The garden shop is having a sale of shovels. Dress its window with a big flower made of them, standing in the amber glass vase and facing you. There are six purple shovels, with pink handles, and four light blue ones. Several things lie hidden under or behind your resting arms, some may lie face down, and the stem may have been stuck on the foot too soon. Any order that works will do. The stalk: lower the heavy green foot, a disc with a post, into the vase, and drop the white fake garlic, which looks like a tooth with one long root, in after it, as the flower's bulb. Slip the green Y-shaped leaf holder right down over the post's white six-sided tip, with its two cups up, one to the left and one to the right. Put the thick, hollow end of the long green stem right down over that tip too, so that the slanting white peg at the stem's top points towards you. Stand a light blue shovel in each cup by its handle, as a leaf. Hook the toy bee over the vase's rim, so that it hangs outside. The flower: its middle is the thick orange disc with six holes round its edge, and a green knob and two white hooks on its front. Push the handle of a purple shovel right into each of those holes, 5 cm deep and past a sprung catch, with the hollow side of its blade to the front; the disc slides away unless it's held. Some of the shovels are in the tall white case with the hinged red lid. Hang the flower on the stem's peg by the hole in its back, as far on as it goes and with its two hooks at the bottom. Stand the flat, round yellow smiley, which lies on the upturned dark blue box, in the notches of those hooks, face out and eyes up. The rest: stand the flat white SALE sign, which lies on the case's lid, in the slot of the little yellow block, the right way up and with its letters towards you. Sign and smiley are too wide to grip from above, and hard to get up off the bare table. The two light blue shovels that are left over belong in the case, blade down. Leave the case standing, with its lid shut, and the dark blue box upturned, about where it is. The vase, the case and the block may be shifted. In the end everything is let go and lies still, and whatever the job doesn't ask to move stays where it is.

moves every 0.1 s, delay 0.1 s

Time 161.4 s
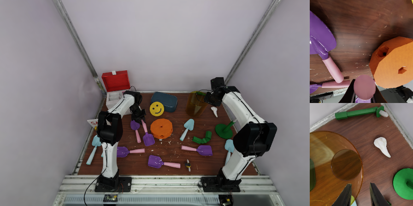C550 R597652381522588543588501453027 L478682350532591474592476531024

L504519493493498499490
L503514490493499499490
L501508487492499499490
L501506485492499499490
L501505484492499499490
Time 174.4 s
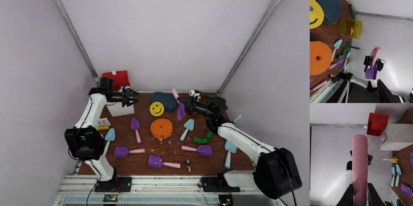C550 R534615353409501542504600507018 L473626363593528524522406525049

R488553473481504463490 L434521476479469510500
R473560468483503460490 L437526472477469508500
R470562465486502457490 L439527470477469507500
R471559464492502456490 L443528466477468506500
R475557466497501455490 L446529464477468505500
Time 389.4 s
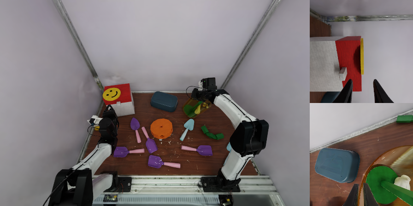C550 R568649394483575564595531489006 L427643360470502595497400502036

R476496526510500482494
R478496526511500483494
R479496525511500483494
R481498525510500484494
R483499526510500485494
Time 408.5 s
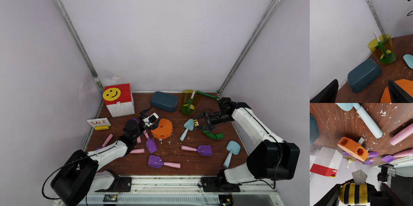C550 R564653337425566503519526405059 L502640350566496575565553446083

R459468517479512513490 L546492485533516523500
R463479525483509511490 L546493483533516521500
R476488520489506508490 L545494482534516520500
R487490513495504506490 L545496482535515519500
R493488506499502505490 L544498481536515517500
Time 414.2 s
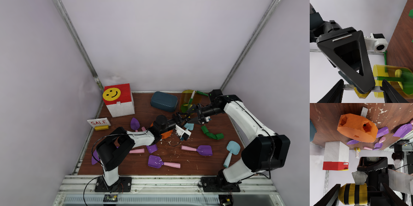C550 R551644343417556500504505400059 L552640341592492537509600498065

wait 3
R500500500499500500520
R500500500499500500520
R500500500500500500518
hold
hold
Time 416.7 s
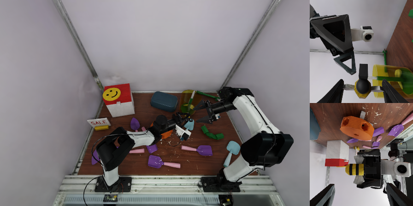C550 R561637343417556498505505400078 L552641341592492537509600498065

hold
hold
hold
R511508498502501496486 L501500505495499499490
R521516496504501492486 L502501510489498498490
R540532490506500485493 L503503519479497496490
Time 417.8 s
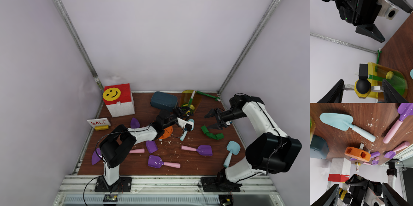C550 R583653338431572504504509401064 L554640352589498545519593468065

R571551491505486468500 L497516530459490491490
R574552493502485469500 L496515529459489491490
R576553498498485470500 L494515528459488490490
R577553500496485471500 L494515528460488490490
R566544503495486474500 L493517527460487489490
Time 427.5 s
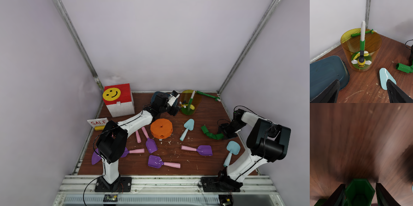C550 R621696336479597493531500405042 L537649374572539557564494423079

R500500500500500499461
R500500500500500499461
R501500500500499500461
hold
hold
hold
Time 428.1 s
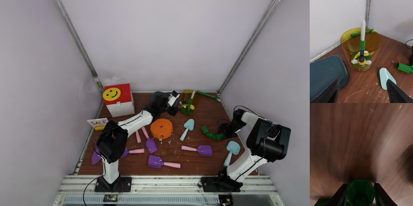C550 R621696336479597493532500405039 L537650374572540557564494423079

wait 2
R500486501501500499490
R500473502
R499451509507497495490
R498431518515494490490
R493419525523491486490
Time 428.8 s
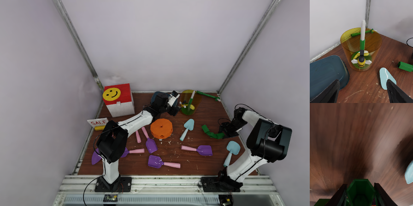C550 R621690337480598493533500406039 L537650374572540557564494423079

R490415529528490483490
R489421532530490483490
R489427534531490483490
R491430541533491483490
R491430548536491483490
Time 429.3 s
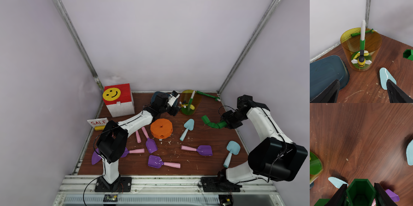C550 R614662345496598521548520415039 L537650374572540557564494423079

R490427556540492483490
R489424561542492484490
R487422566545493485490
R485420570547493487490
R480419573549494488490
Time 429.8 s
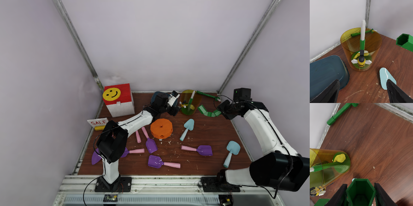C550 R606645361506584554563539433039 L537650374572540557564494423079

R477419574550494490490
R471425573550495492490
R469431572550496495490
R469445564546497497490
R472452554543498499490
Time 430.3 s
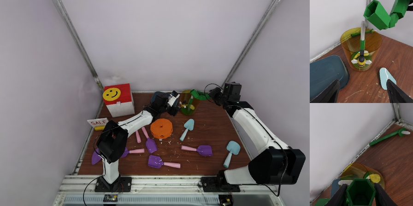C550 R595630382505554584573555460039 L537650374572540557564494423079

R482464537536499500490
R491472524531500501490
R498470512525501501490
R500466508521501501490
R499464506518501501490
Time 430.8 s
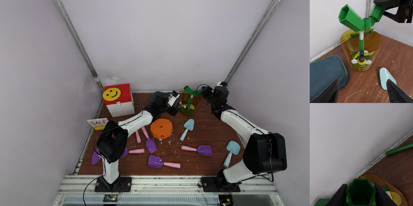C550 R587633394502532595575562477039 L537650374572540557564494423079

R500465505516501501490
R499466504515501501490
R499467504515501501490
R499469503514501501490
R499472503512500501490
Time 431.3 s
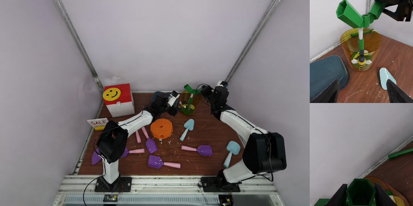C550 R587631395503527596575563480039 L537650374572540557564494423079

R500476502510500501490
R500480502508500501490
R500484501506500501490
R500491500503500501490
R500497499
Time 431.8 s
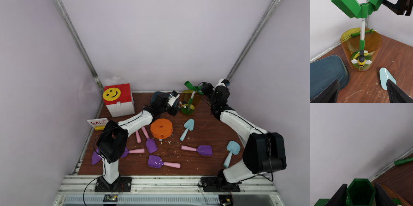C550 R587625395503517598575565486039 L537650374572540557564494423079

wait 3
R500504499
R499508499
R499508499
R499511499
R500514499
R500513499
R500513500
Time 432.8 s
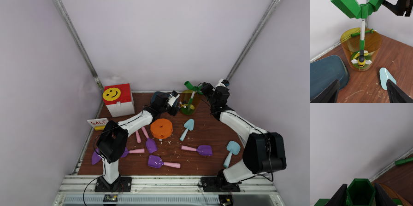C550 R587626395503517598574565486039 L537650374572540557564494423079

R500513500
R500512500
R500511501
R500509501
R500508501
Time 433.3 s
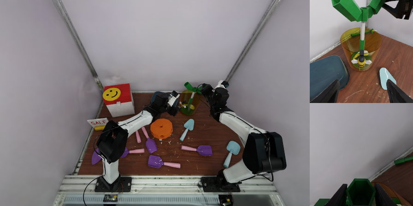C550 R587627395503517599574566486039 L537650374572540557564494423079

R500509501
R500510501
R500509501
R500508502
R500506502
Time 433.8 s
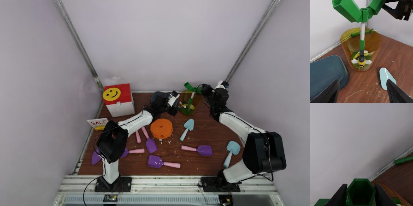C550 R587628395503517599574566486039 L537650374572540557564494423079

R500504501
hold
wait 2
R499503500
R499506501
R499508501
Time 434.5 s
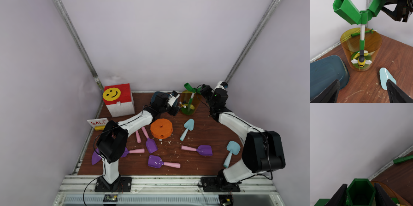C550 R587629395503518598574565486039 L537650374572540557564494423079

R499510501499500499490
R499511501
R499511501
R498510500
R499509500
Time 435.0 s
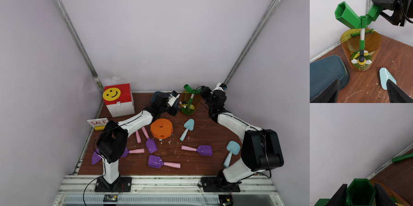C550 R587633395504518598574565485039 L537650374572540557564494423079

R498508500
R499510500499499499490
R499511501
R499511500
R499511500
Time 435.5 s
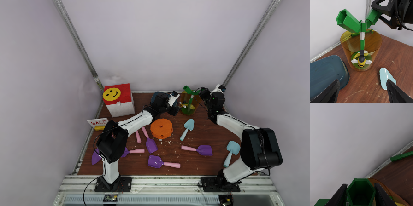C550 R587636395504518598574565485039 L537650374572540557564494423079

R499511500
R499511500498499499490
R499512500
R499512500
R499512500
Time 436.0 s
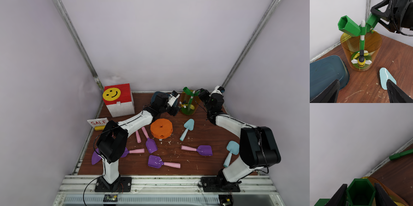C550 R587640395504519598574565485039 L537650374572540557564494423079

R498514500
R499514500
R499513500
R499513500
R498512500498499499490
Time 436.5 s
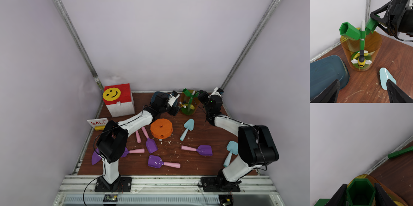C550 R587644395504519598574565484039 L537650374572540557564494423079

R499512500
R499509500
R499507499
R499505499
R499504499
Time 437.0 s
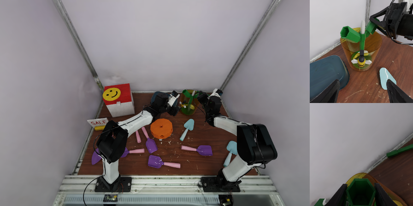C550 R587646395504520598574565484039 L537650374572540557564494423079

R499504500
R499504500
R499504500
R499504500
R499504500
R499504500
R499503500
R499503499
R499503499
R500503499
R500503499
R500503499
R500503499
R500503500
R500503499
R500503499
R500503499
R500503500
R500503499
R500503500
R500503499
R500502501499497499490
R500502502499495499490
R499502503499493499490
R496502504499491500490
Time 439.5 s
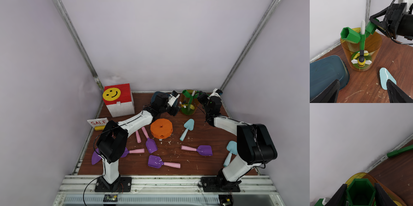C550 R587646396502519598575564486039 L537650374572540557564494423079

R496502505499490500490
R496502506499490500490
R496502507499490499490
R497502508499490499490
R497502508499490499490
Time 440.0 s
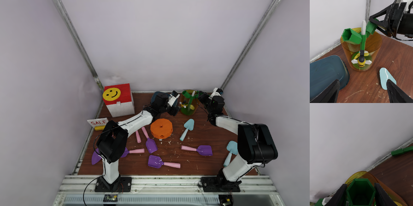C550 R587646396492519598576564493039 L537650374572540557564494423079

R496502508498490499490
R496502508498490499490
R496502508498490499490
R496502508498490499490
R495502507499489499490
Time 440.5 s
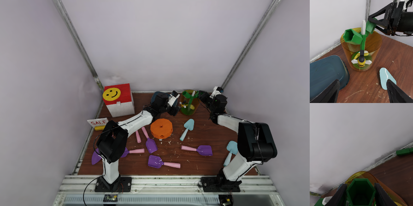C550 R587646398484519597576564500039 L537650374572540557564494423079

R496502505499494499490
R496502502499498499490
R497502501499502499490
R500502499499505499490
R500502498499507499490
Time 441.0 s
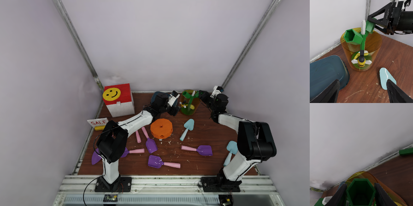C550 R587646399479519596576565504039 L537650374572540557564494423079

R500502497499509499490
R500503498498507500490
R500503499498505500490
R500503500498504500490
R500503499498503500490
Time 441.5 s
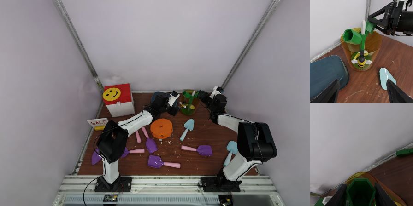C550 R587646398484519597577564500039 L537650374572540557564494423079

R500503499498503500490
R500503499
R500503500
R500503500
R500503500
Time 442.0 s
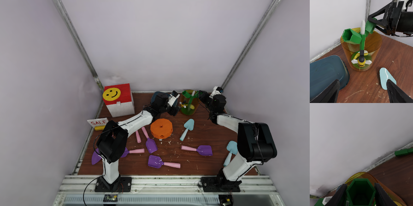C550 R587646398487520597577564498039 L537650374572540557564494423079

R500503500
R500503500
R500503500
R500503500
R500502500
R500503500
R500502500
R500502500500500500522
R500502500500500500522
R500501500500500500520
R502488503505500501500
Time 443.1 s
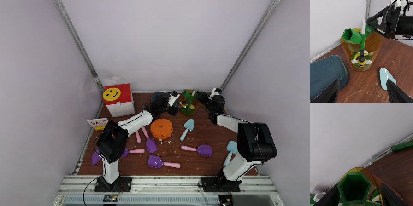C550 R586651397486526596577563494060 L537650374572540557564494423079

R503482504507500501500
R503482504507500501500
R504480492507500501500
R504478480507500501500
R505478465506500501500
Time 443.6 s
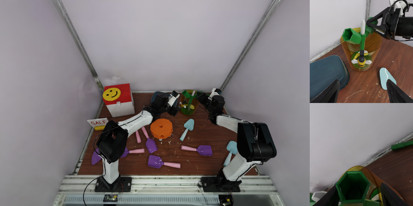C550 R586651396486526596577563494060 L537650374572540557564494423079

R507473457505500501500
R510468467505502501500
R510464479504502502500
R517472501500508508500
R527483516495514514500
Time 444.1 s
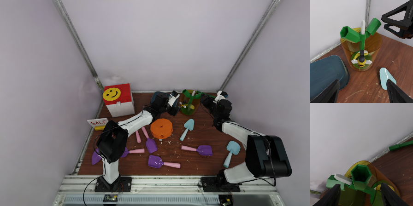C550 R588644385488522597577564495060 L537650374572540557564494423079

R539495529494521520500
R548509536493526523500
R553530534492530525470
R556539531493532526470
R557541527497533525485
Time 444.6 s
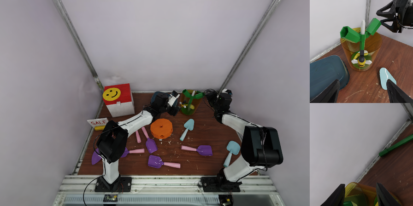C550 R600645396504529596560576475046 L537650374572540557564494423079

R558539524500535524500
R560540521503536523500
R560539518506537522500
R560541513508537520500
R559542509510538519500
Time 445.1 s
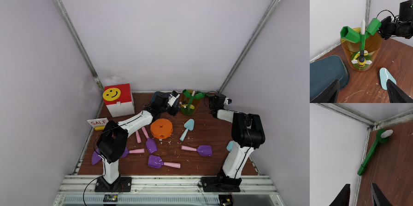C550 R620669406531542585523584450031 L537650374572540557564494423079

R551534504511533515500
R543525501512529512500
R530507500511520507500
R519492503510513504500
R512485503508508501500
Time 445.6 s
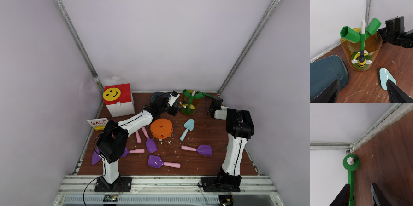C550 R636689407553547571489587451031 L537650374572540557564494423079

R509484504507506500500
R508487503505505500500
R507488503505504500500
R506490503504503500500
R504495501
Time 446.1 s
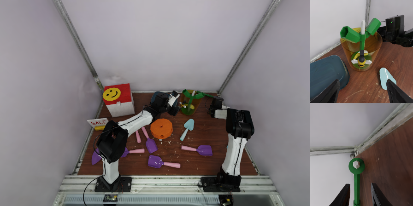C550 R638686407556543571486589457031 L537650374572540557564494423079

R503498500
hold
hold
hold
hold
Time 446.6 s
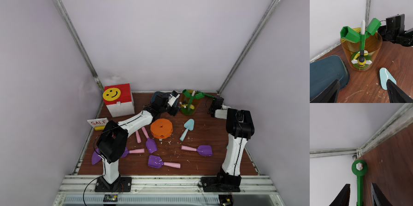C550 R639685407557542570485590458031 L537650374572540557564494423079

hold
R506505509
R512509517499501499500
R511510515
R510517512496500499500
R509519509495500499500
R509518511495499499500
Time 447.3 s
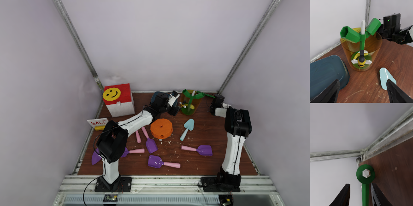C550 R643685414559539571485591462031 L537650374572540557564494423079

R509517509495499499500
R506516506495499499500
R504515505495498499500
R503514505495498499500
R503515505495498500500
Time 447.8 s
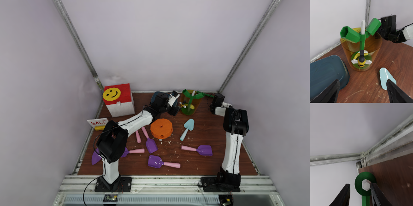C550 R647687418560538570485592463031 L537650374572540557564494423079

R503515505495498500500
R502515504495498500500
R500514502495497500500
R498513500495497500500
R497512499495497500500
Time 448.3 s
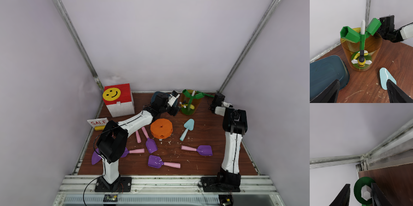C550 R649689420561538570485592463031 L537650374572540557564494423079

R496511500495497500500
R496511500495497500500
R496512499495497500500
R497510499496498500500
R497508500497498501500
R498505500
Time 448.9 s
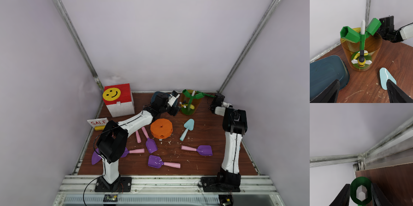C550 R649690420560540569486590460031 L537650374572540557564494423079

R499502500
hold
hold
hold
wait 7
R500499500500501500469
